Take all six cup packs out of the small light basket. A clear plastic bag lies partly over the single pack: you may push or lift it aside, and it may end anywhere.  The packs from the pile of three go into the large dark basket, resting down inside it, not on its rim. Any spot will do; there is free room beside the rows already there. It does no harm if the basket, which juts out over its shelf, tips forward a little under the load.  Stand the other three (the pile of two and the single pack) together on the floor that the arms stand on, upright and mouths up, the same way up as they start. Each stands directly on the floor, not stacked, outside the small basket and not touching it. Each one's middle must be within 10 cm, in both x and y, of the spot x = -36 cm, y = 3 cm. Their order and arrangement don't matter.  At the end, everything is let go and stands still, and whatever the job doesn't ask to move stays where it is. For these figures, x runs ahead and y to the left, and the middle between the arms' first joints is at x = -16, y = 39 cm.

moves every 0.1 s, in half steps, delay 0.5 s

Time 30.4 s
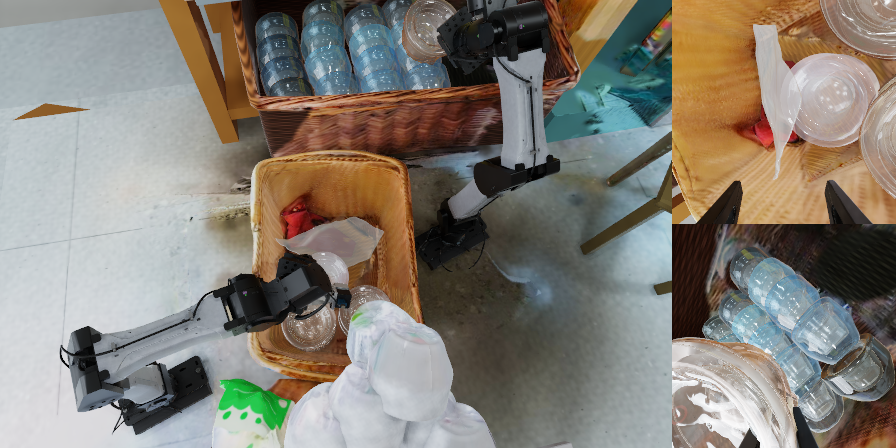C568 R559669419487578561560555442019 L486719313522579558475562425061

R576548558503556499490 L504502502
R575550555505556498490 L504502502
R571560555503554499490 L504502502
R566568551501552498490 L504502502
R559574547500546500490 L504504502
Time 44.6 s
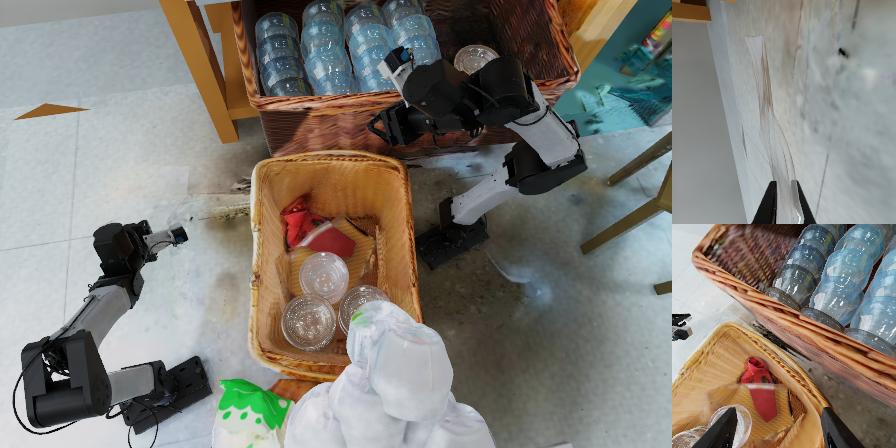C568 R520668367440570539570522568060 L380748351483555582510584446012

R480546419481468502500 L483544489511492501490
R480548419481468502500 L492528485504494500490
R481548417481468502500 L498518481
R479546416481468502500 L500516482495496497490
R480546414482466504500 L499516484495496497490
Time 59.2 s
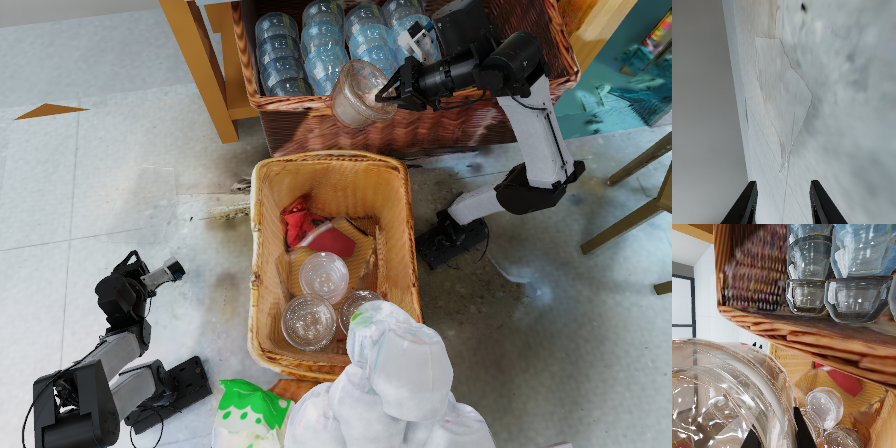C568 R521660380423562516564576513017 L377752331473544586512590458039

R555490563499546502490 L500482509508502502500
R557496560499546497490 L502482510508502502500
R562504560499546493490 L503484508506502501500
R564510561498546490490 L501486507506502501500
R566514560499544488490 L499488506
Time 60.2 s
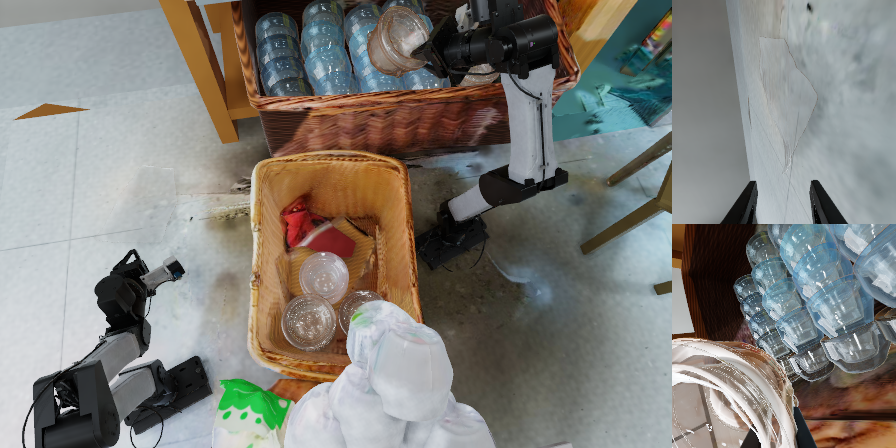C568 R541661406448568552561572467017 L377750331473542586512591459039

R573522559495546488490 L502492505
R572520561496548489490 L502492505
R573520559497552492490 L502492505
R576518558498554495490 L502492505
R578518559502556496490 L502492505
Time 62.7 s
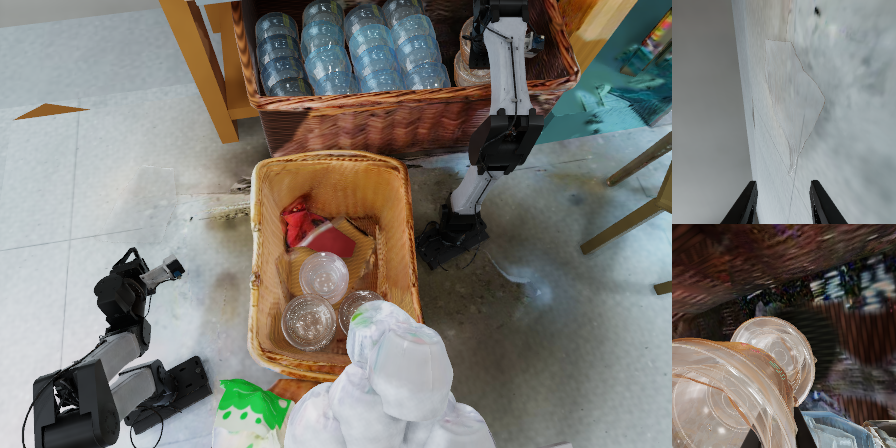C568 R590698438531587538489543410017 L378749332473540588511592461039

R516492508506508496490
R514490507506506496490
R514490507506506496490
R514490507506506496490
R514490507506506496490
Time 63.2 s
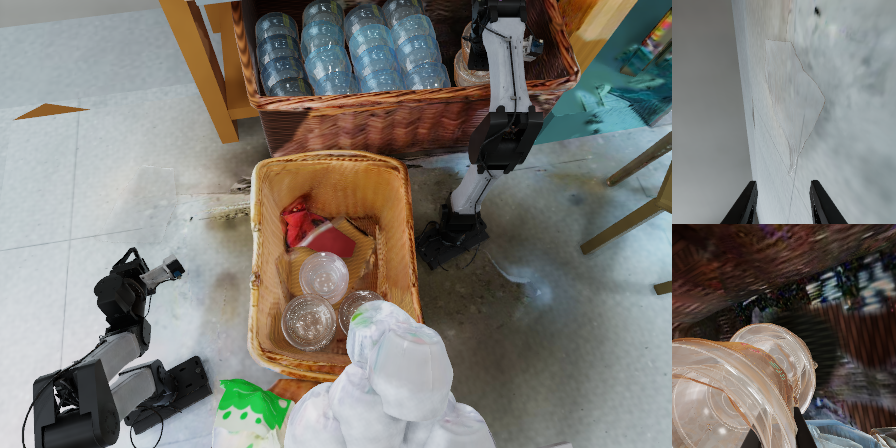C568 R591700438533587536485543411017 L378749332473540588511592461039

R514490507506506496490
R514490507506506496490
R513492506506504496490
R508492506504504497490
R503494504
R502496501
R500494500
R500492500
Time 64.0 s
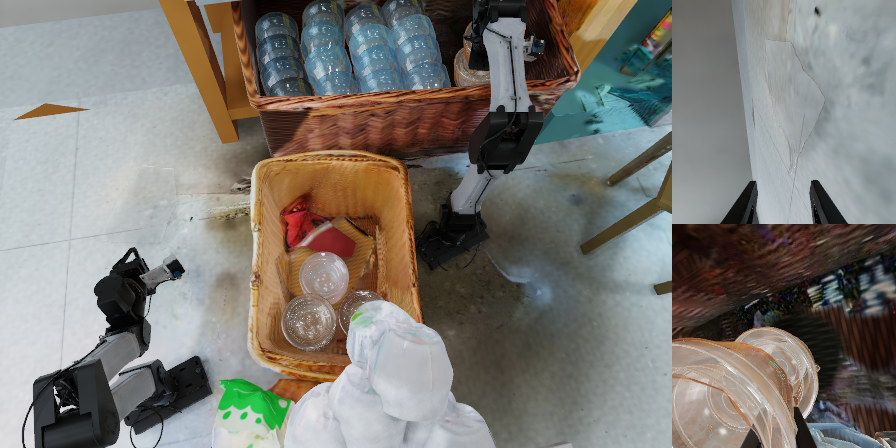C568 R592699439535586537484544412017 L378749332473540588511592461039

R500492500
R500494500
R500494500
R500492500
R500492500
R500492500
R498510499496498498490
R496522498492498498490
R495530497489496499490
R495536497487496500490
R494532499488496501490
R494528499489496499490
R492524498491496500490
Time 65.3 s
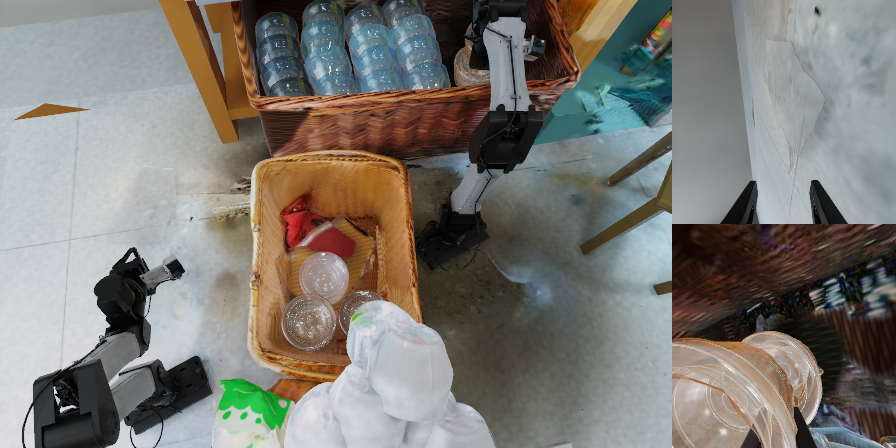C568 R593700439536586536483544412017 L378749332473540588511592461039

R492524498491496500490
R490524497491496500490
R490524497491496500490
R490518497493496501490
R492512498494496499490
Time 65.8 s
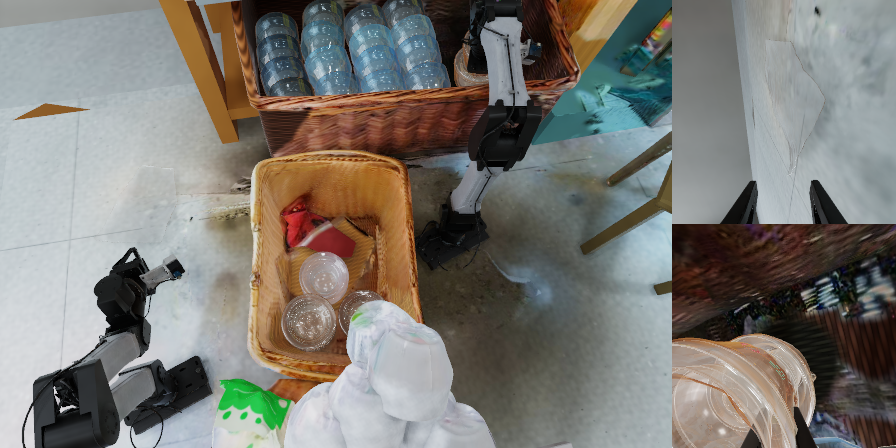C568 R593705439536588531483539409017 L378749332473540588511592461039

R493510496
R493508496
R493508496
R493508496
R493508496
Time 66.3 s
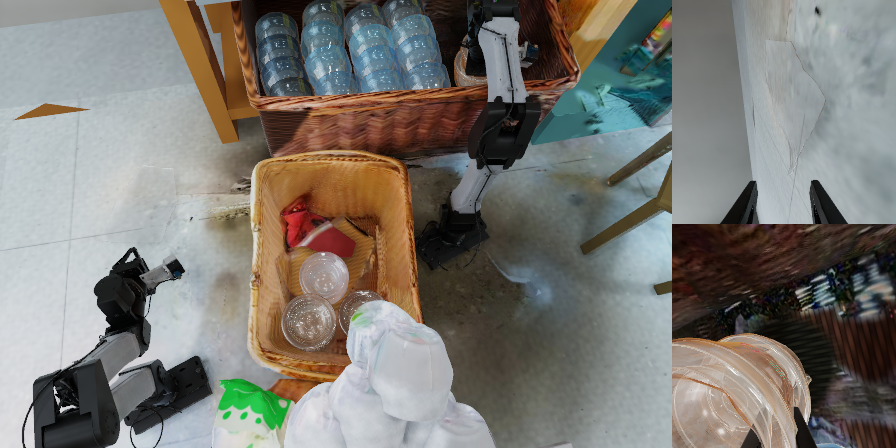C568 R593707439536589528483536408017 L378749332473540588511592461039

R493508496
R493508496
R495506497
R499504497
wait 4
R499502497499500502540
R501500498499500502540
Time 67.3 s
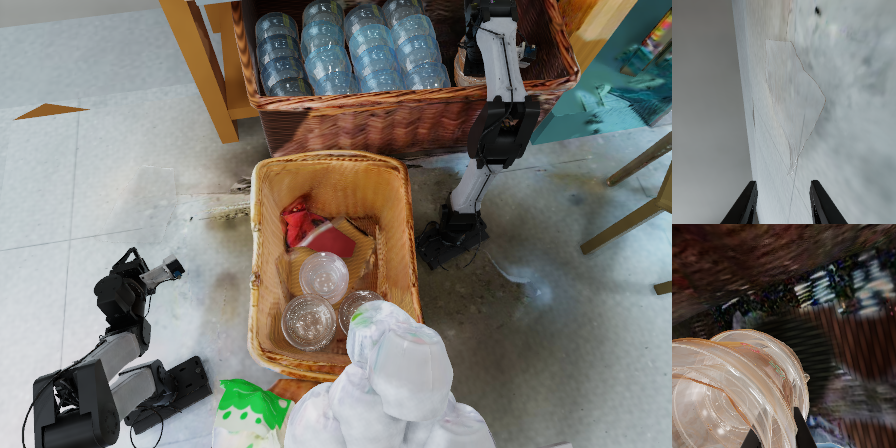C568 R592708439535589528484535408017 L378749332473540588511592461040

R501500498499500502534
R501500498500500500505
hold
hold
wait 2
R498460499513498502500
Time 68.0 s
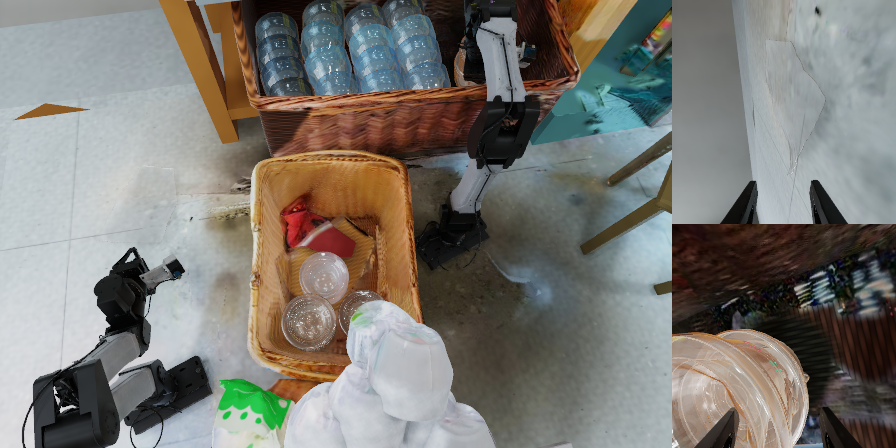C568 R592708439535589528484535408060 L378749332473540588511592461040

R496420500526498502500
R479384492533484501500
R464358482536470500500
R441368466528456498500
R427390459518448496500
R416416454509444496500
R413424454507444495500
R415424451509444496500
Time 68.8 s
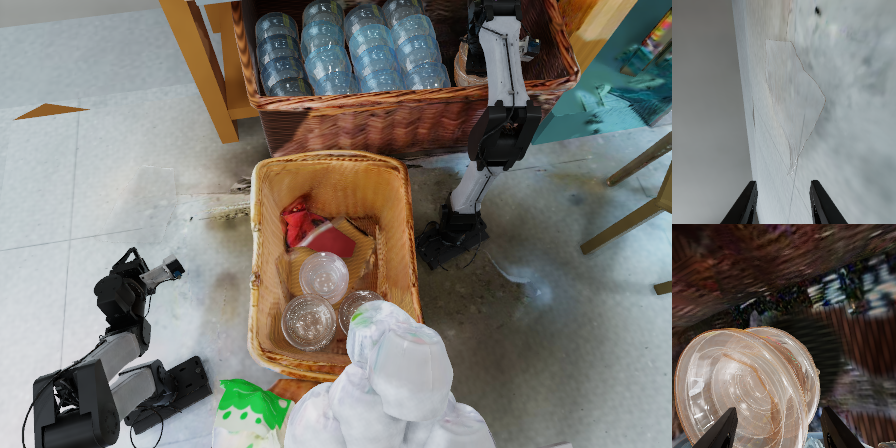C568 R590696440535585540489546412060 L378749332473540588511592461040

R417422447513444496500
R421424443515446496500
R422428441516446495500
R426436443516448495500
R430444443515452496500
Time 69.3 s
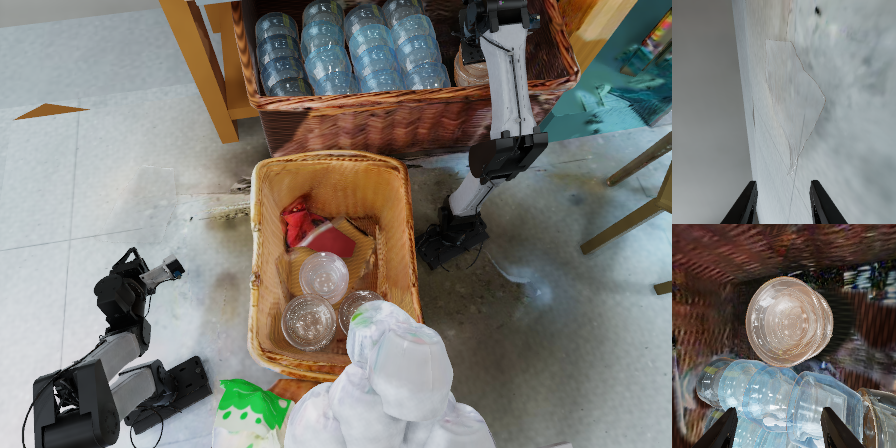C568 R575678433522578558521554419060 L378749332473540588511592461040

R436454441515454496500
R438456440515454496500
R440460437515454496500
R443462436515456496500
R444464434516456499500
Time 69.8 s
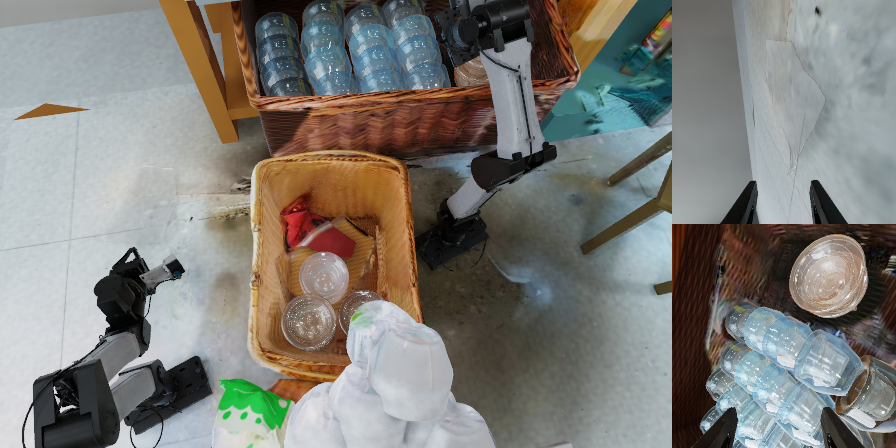C568 R558666423504572570549559436060 L378749332473540588511592461040

R446464433516456499500
R451464433516456499500
R451468433515456501500
R450470435515456501500
R451472433513456502500
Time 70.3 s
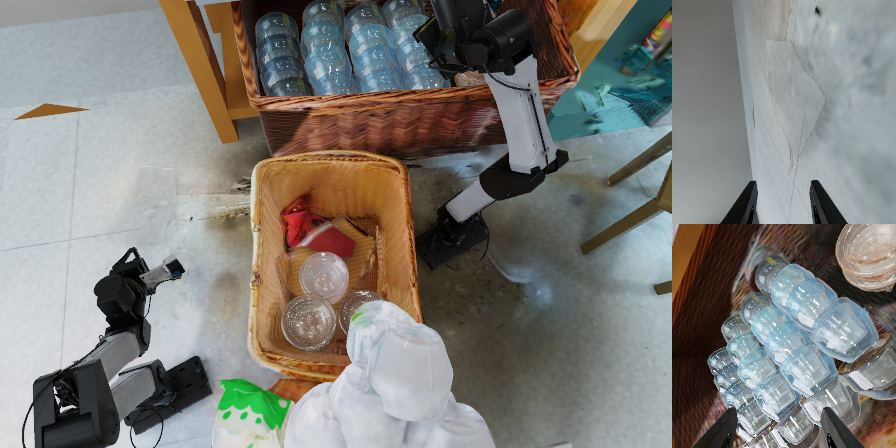C568 R544661411483567572569561460060 L378749332473540588511592461040

R453480432510456503500
R453486432508456502500
R457498429504454500500
R458508428503454499500
R459520430500456496500
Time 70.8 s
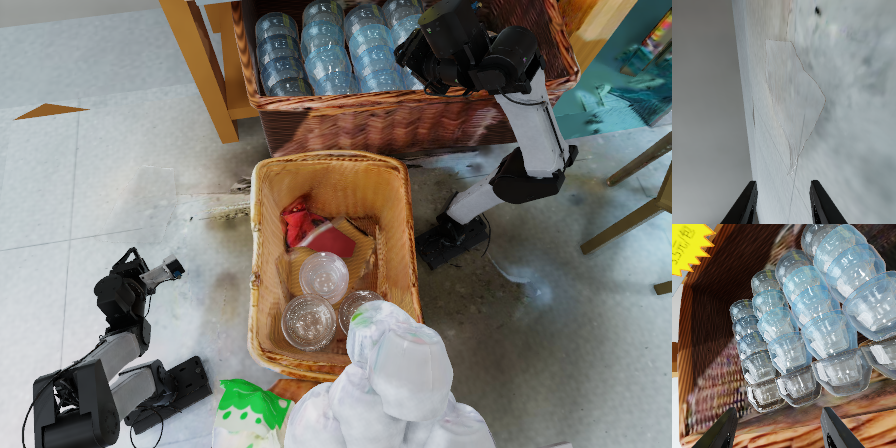C568 R532657396461562568579561489060 L378749332473540588511592461040

R455526428497456496500
R459532430496458496500
R461538431494458495500
R462542432493458496500
R462544434493460496500
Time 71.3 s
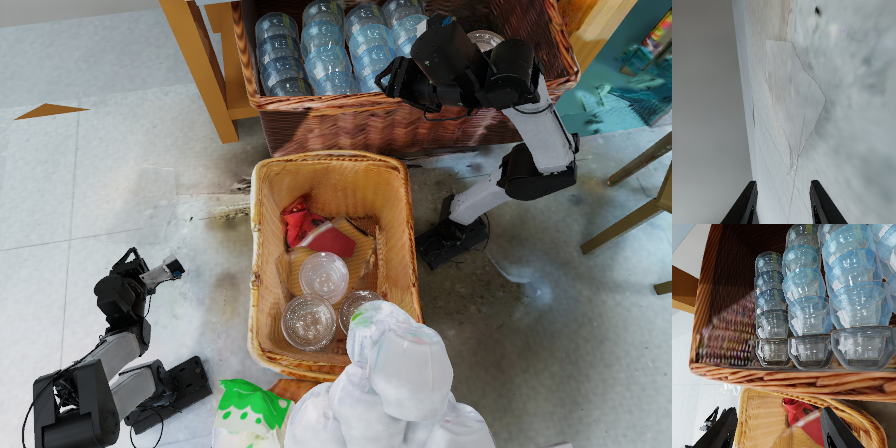C568 R523660382446564554581556515060 L378749332473540588511592461040

R465538440494464499500
R463536439493464501500
R463540439491464500500
R461546436491462500500
R459548435491460500500
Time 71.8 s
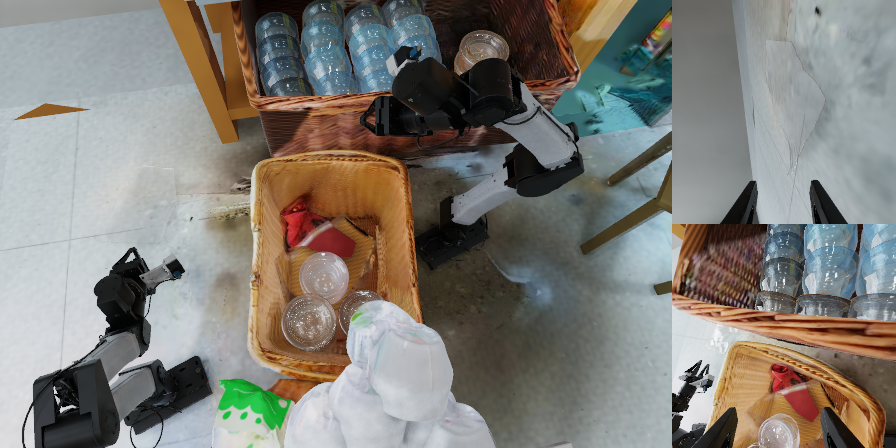C568 R517672370443572538581546535060 L378749332473540588511592461040

R462540441491464500500
R462538441490464502500
R462538438490464502500
R462548434491462500500
R461550431490460502500
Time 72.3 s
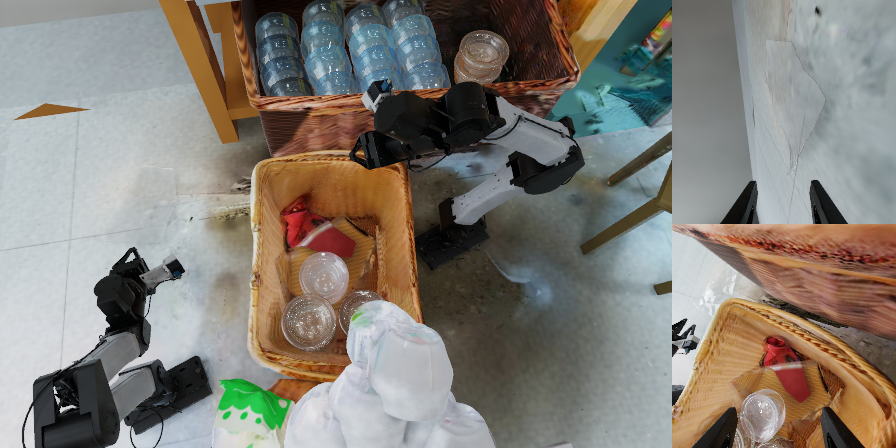C568 R512686360444579525577539551060 L378749332473540588511592461040

R461550431490460502500
R458550432490460502500
R457550429487460503500
R457554429488460501500
R462546434487464503500
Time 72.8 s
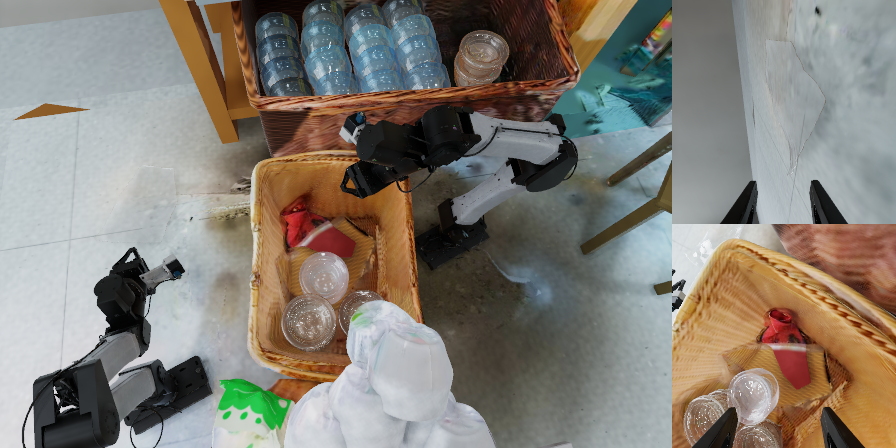C568 R508699351447584512568534565060 L378749332473540588511592461040

R462544432487462503500
R462546432487462504500
R469528446488470505500
R471528450488472505500
R474524454490474506500
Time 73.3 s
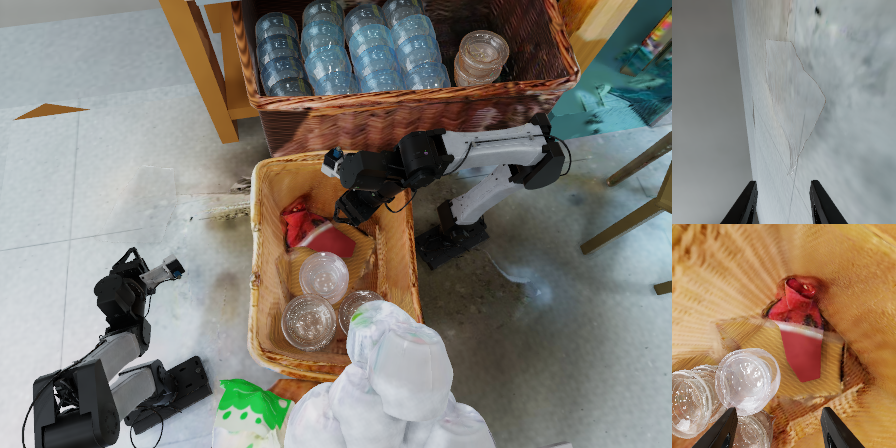C568 R503713341452588499555531578060 L378749332473540588511592461040

R476530454488474505500
R481522462489478504500
R481514466490482506500
R482510469490482506500
R485512472491484504500
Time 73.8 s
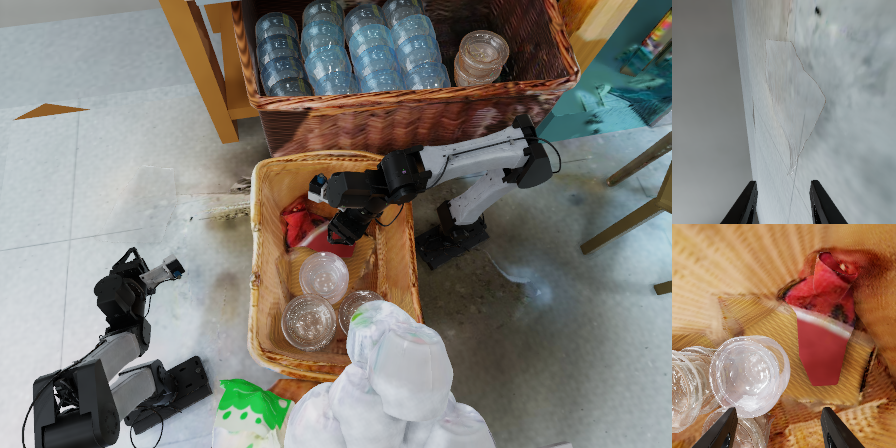C568 R500723334455589489542531585060 L378749332473540588511592461040

R487512473489486504500
R488510474491486504500
R487508476491488504500
R487508476491488504500
R487508476490488502500
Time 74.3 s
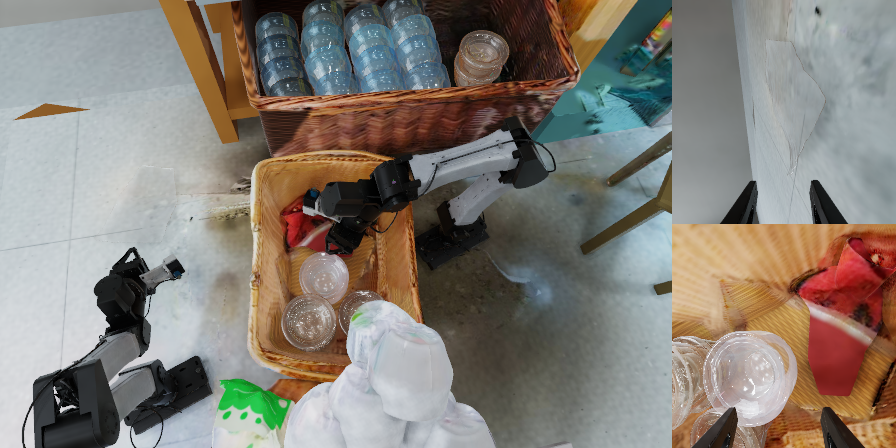C568 R499729331458589485535532588060 L378749332473540588511592461040

R491504478490490502500
R492498480491492504500
R493494483491494504500
R493492483491496504500
R493488483491496504500
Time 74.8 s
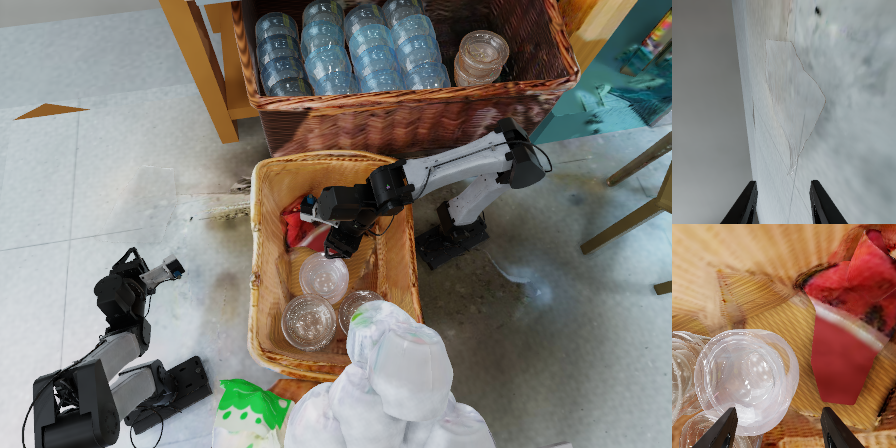C568 R498733330459590483531531590060 L378749332473540588511592461040

R493490483491496504500
R493490483491496504500
R493490483491496504500
R493490483491496504500
R493490483491496504500
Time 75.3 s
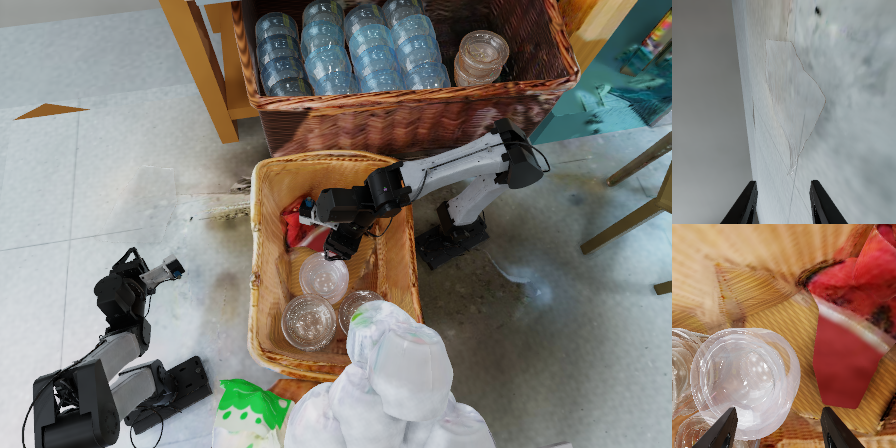C568 R498734329459590482529531590060 L378749332473540588511592461040

R494490486492496503500
R496492489495496502500
R497494492
R497494496
R497494496
R497494496
R496494498
R496494498
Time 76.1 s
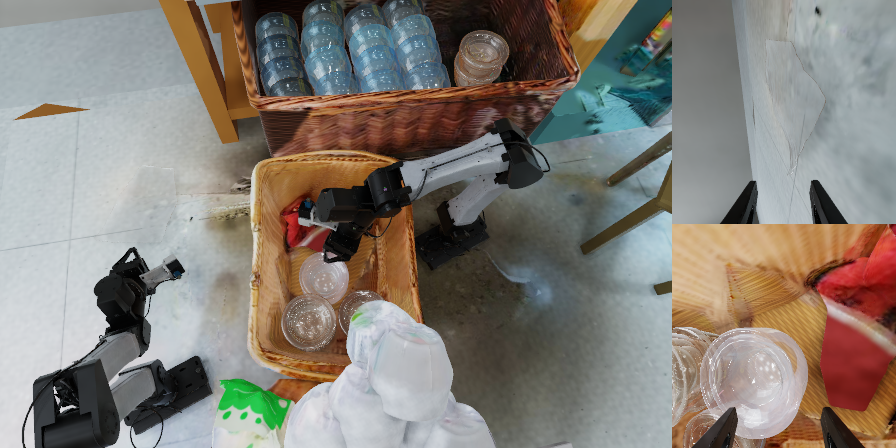C568 R497733328459589479528534590060 L378749332473540588511592461040

R496494498
R496494498
R496494498
R496494498
R496494498
R495514497500500496500
R495556493505498480500
R498598490509496464500
R503600490509496464500
R504560496506498479500
R501514498503498495500
R498494499
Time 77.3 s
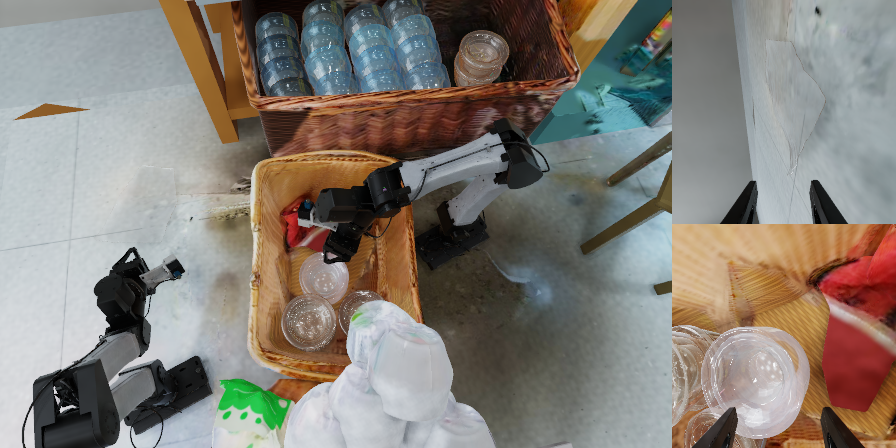C568 R497735327462590479528533590060 L378749332473540588511592461040

R498494499
R500496500
R500496500
R500496500
R500496500
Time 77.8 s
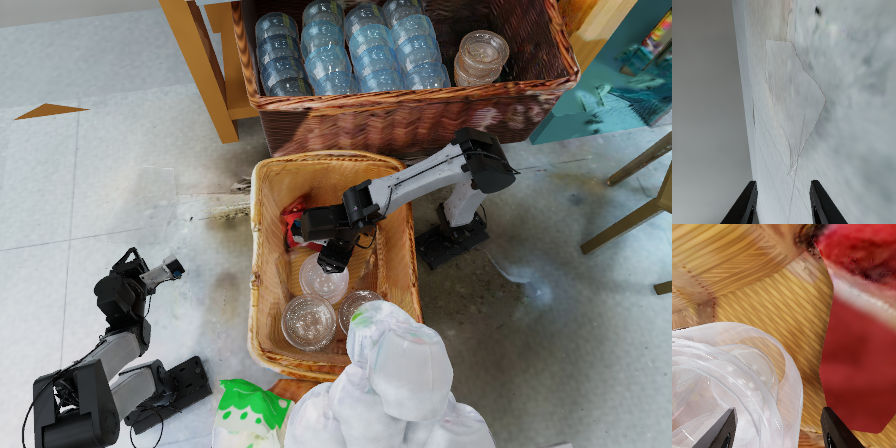C568 R497749326477596481530525592060 L378749332473540588511592461040

R500496500
R502496501
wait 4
R502498501500502500460
R502498501500502500460
R502498501500502500460
R504500502501502498477
R504500502501502498478
R504500502501502498478
hold
R504460520497508514490
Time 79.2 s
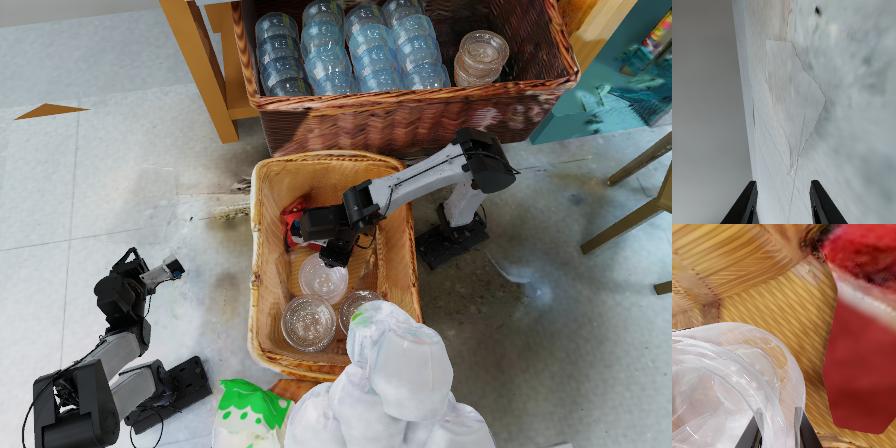C568 R497748325477595481530526592022 L378749332473540588511592461040

R504418538493512528490
R522380531487502530490
R544368520487490521490
R565382490486474506490
R578388470484464501490
R590394458482460500490
R597396453480458499490
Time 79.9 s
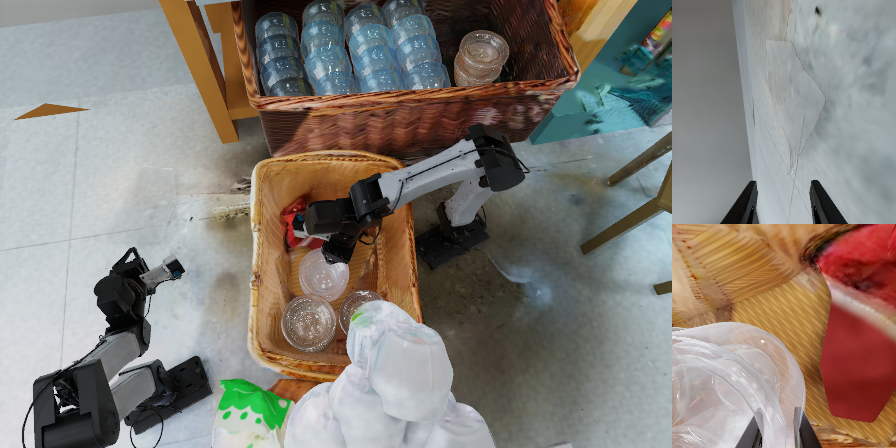C568 R497737329464591480530532590022 L378749332473540588511592461040

R600398447479456501490
R603400442479456501490
R610408441481452502490
R616410442481450502490
R612436451487452500490
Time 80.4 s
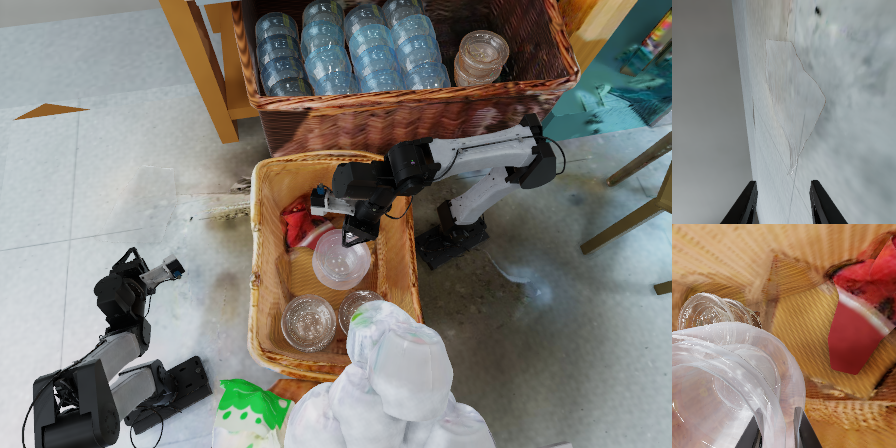C568 R509711325461585465511542590022 L378749332473540588511592461040

R605458456492454498490
R599490462499454493490
R593506466504452491490
R586520467509452491490
R581526467510450494490
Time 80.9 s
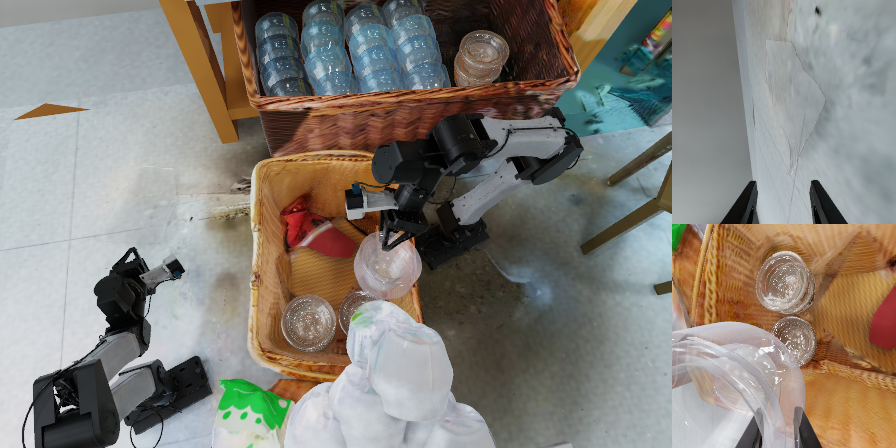C568 R528690315468578447483551585022 L378749332473540588511592461040

R574536468512450495490
R566548470513452496490
R562558470518452496490
R560562470518454496490
R555562470517456497490
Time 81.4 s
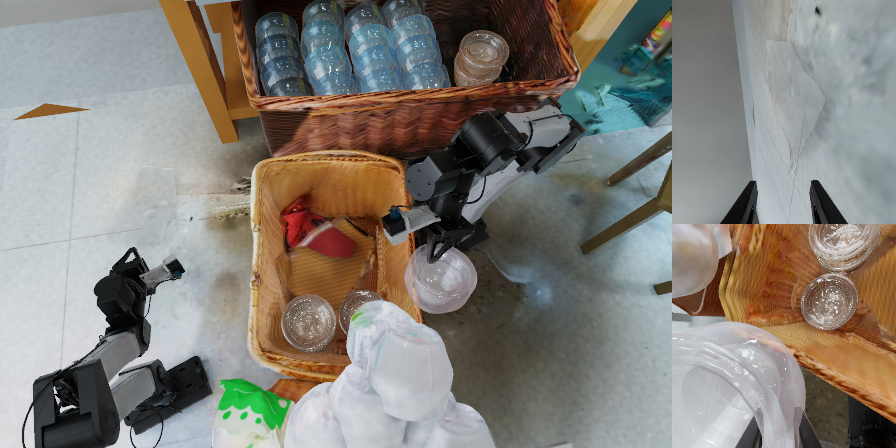C568 R548690308490581442458549576022 L378749332473540588511592461040

R552564468516458499490
R552564468513458500490
R552562468513458502490
R553562470510460503490
R555564471510460503490
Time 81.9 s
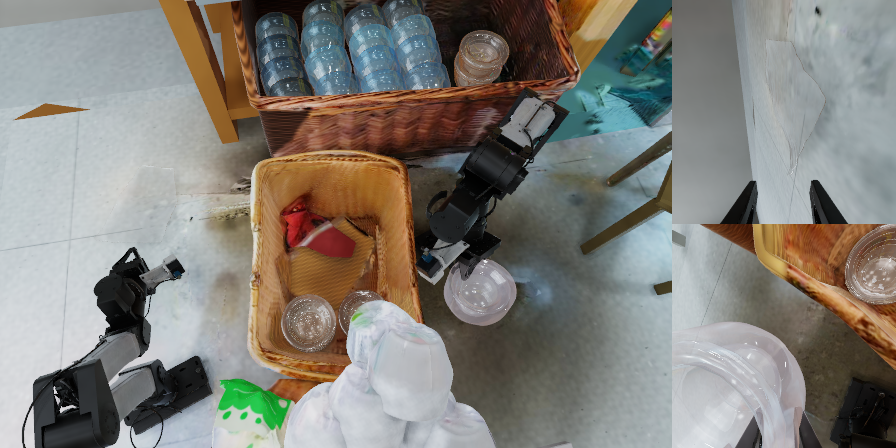C568 R563699303512587452435544562022 L378749332473540588511592461040

R556566472507462504490
R556564472506464505490
R555564474504464504490
R557564475502466505490
R556566477500466504490
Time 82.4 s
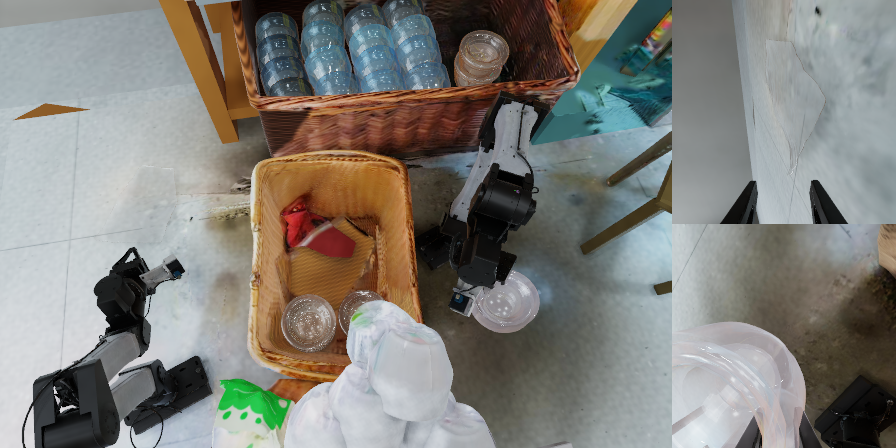C568 R576710299525591467419538544022 L378749332473540588511592461040

R558568478499466506490
R558568478497466505490
R558570478497466505490
R555576479496466507490
R553580479496468509490
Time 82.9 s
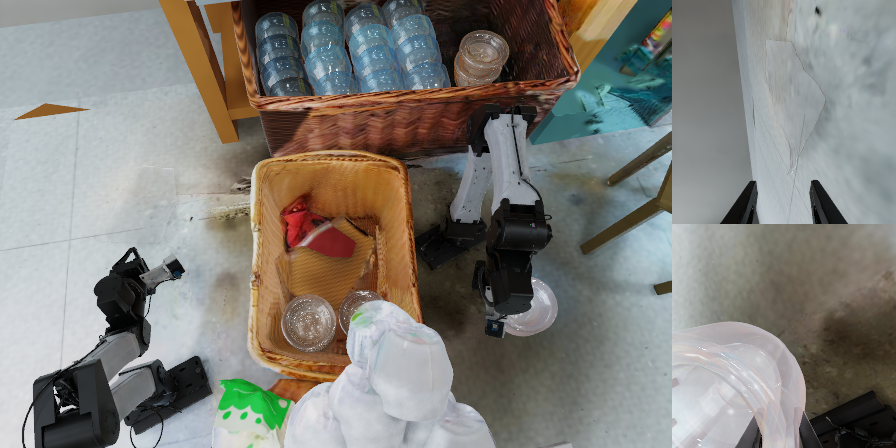C568 R590722297530593479408534521022 L378749332473540588511592461040

R547578483494470508490
R532558485495478506490
R515552483495488502490
R505550485496496500490
R502552492
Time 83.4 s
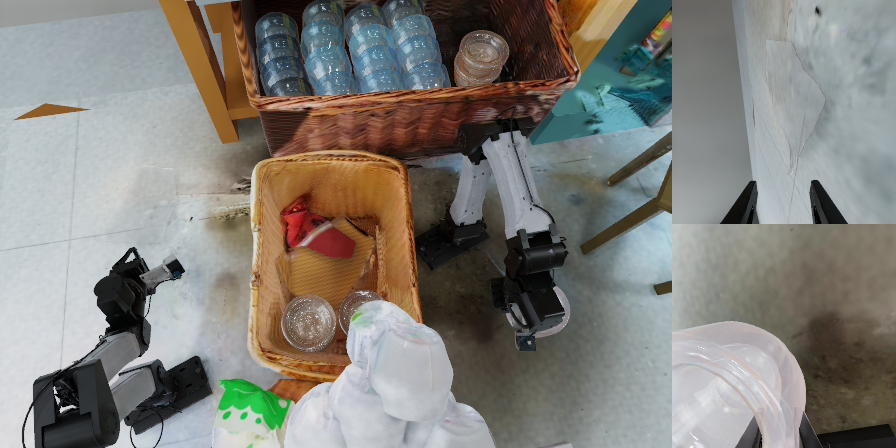C568 R602735295530595487405530498022 L378749332473540588511592461040

R500548496
R500540496
R501536498
R500534500
R499534502
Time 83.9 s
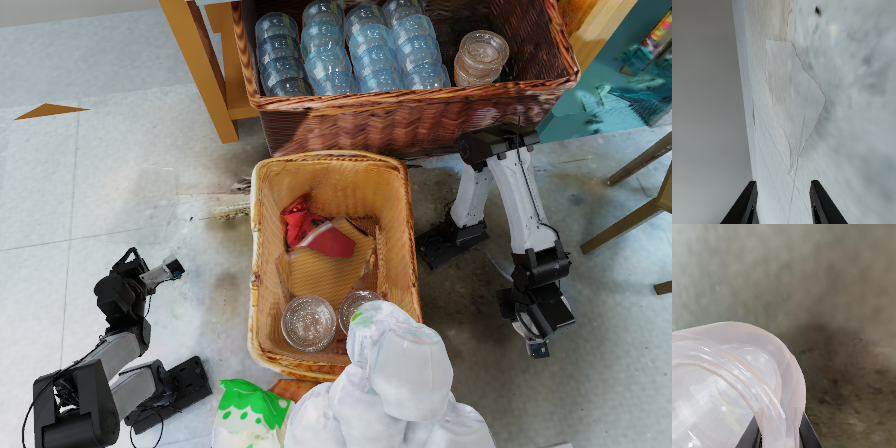C568 R606744294529595487404527489022 L378749332473540588511592461040

R499534502
R498534504
R498530504
R497526505
R497520505
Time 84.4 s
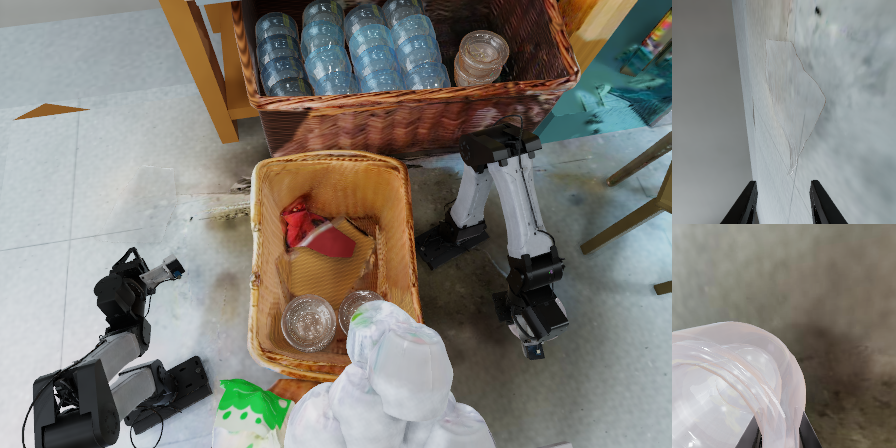C568 R606749293529595486404527489022 L378749332473540588511592461040

R497518505
R499518506
R499518506
R498518508
R498518508
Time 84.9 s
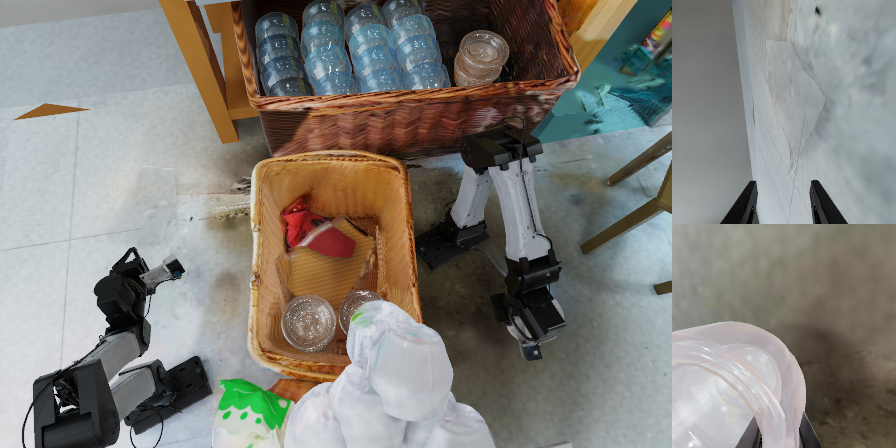C568 R606751293529595486405528489022 L378749332473540588511592461040

R498518508
R498518508
R498518508
R498518508
R498516508
R498508504
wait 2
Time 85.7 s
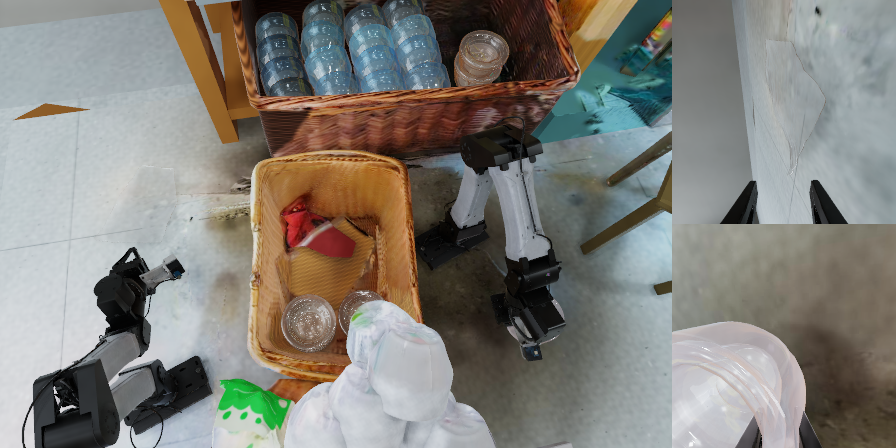C568 R606752293529595485405528489022 L378749332473540588511592461040

hold
R500500500501500498539
R500500500501500498539
R500500500501500498531
hold
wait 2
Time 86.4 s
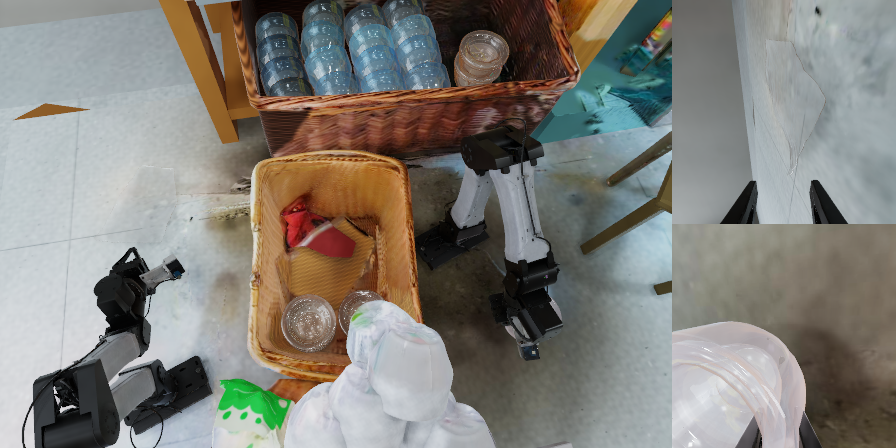C568 R606753294529595487404527489029 L378749332473540588511592461040

hold
R501464503
R498428504
R479396501499516502500
R462382505498528504500
R438396516502544505500
R424416527509552509500
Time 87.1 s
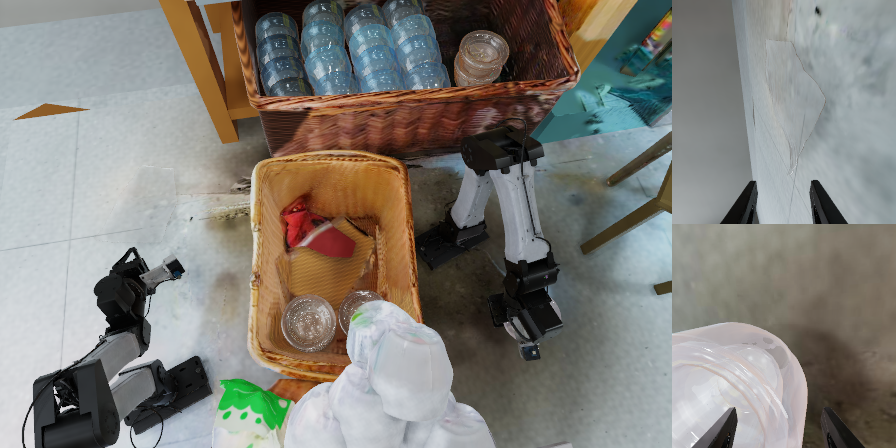C568 R606753293529595487405528488060 L378749332473540588511592461040

R415430531510556512500
R413434530510558512500
R411432530505558512500
R411432530504558511500
R413434530501558512500
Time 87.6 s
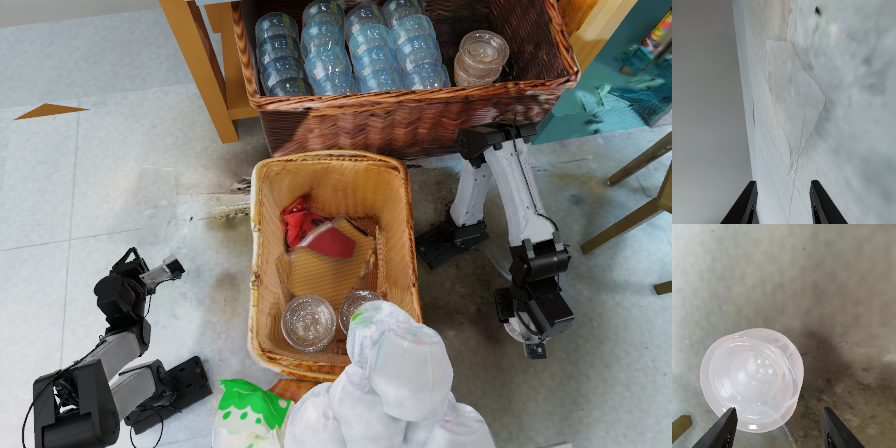C568 R600733291527594479404529503060 L378749332473540588511592461040

R413436530501558512500
R415438531498558513500
R415438531498558513500
R415438531496558513500
R415436531494556513500
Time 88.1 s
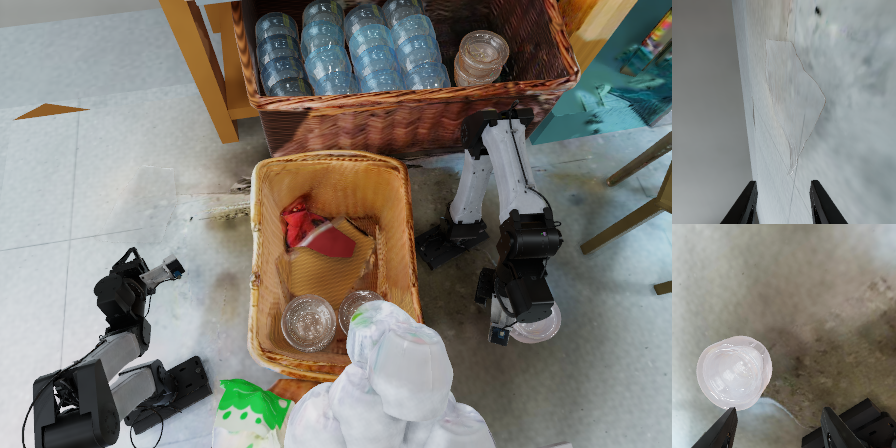C568 R584721293515595473410524537060 L378749332473540588511592461040

R415440527491556513500
R416440525488554514500
R416446521488554514500
R414450515488554514500
R410462511490554511500
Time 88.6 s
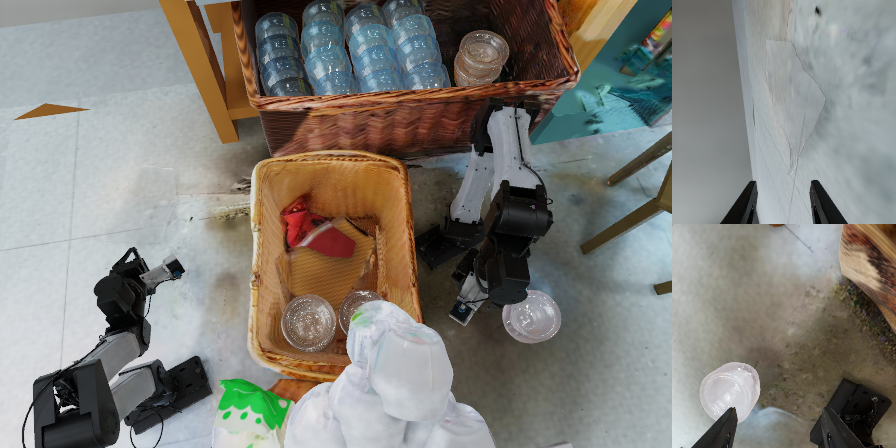C568 R568710296499595468428521566060 L378749332473540588511592461040

R404474508493554510500
R403488505494552508500
R403496501493550505500
R403504496491550504500
R402508496491550504500
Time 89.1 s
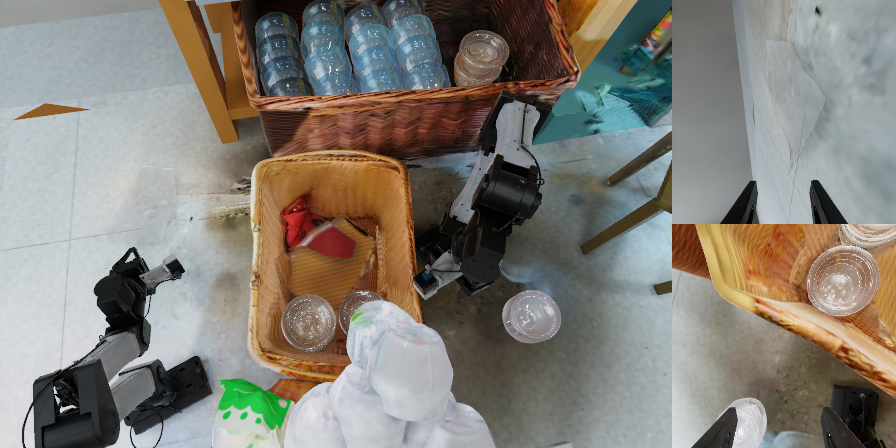C568 R552701298483592464452524585060 L378749332473540588511592461040

R404514495489548504500
R405520497489546504500
R407526498489546504500
R409530499490544502500
R410530497489544504500
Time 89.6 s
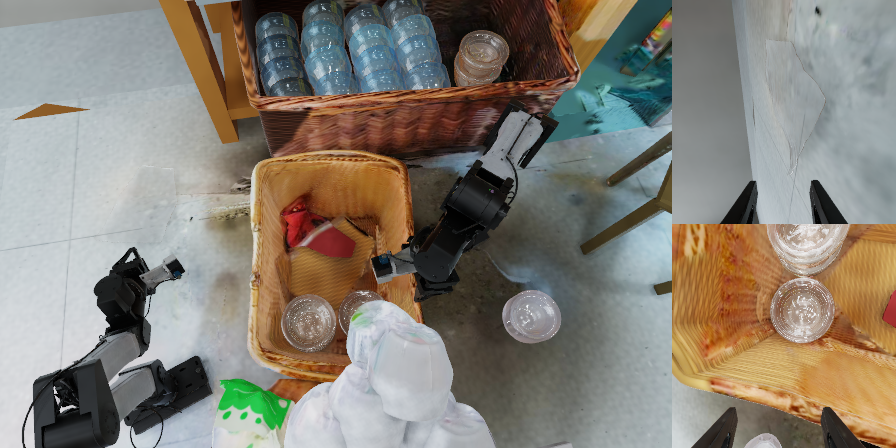C568 R534703299474592471482525595060 L378749332473540588511592461040

R409530499489544504500
R411532500487544504500
R408532501487544504500
R414532502487542504500
R424530500488538505500
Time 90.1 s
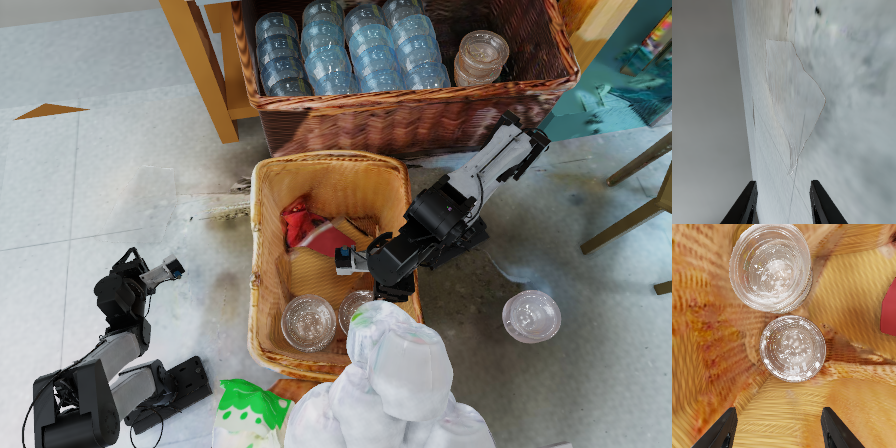C568 R517710299469592475509529595060 L378749332473540588511592461040

R437524500488534505500
R457514501492524507500
R463512502493522505500
R469514504496520504500
R469516504496520503500
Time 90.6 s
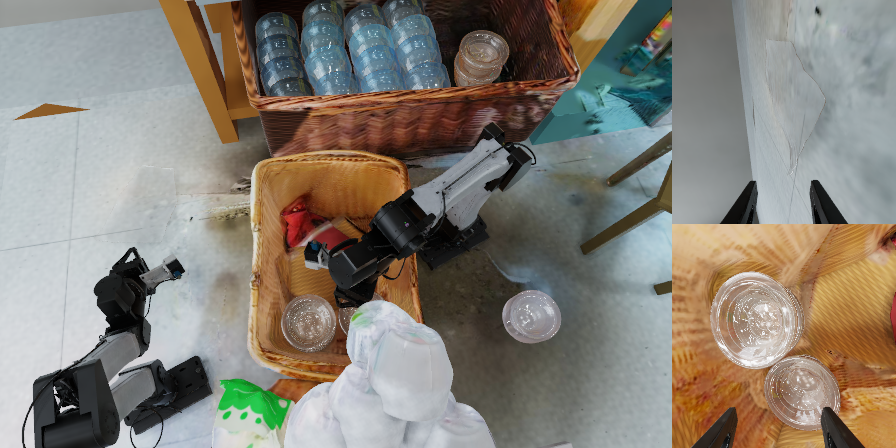C568 R502718299465591478532534588060 L378749332473540588511592461040

R472518506497518501500
R474516507499516502500
R476514508499516502500
R479514507499516502500
R479514507499516502500
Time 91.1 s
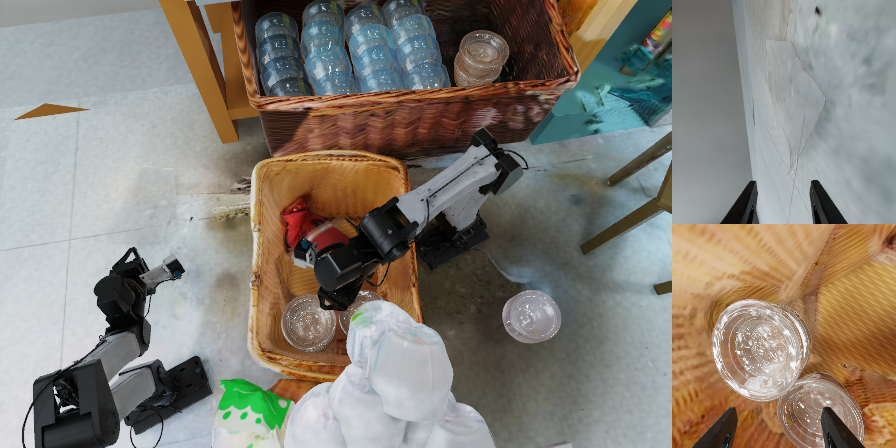C568 R496722298462590478542538583060 L378749332473540588511592461040

R483510507499512502500
R487506509501510503500
R489504508501508503500
R492502507501508503500
R491502509501508503500
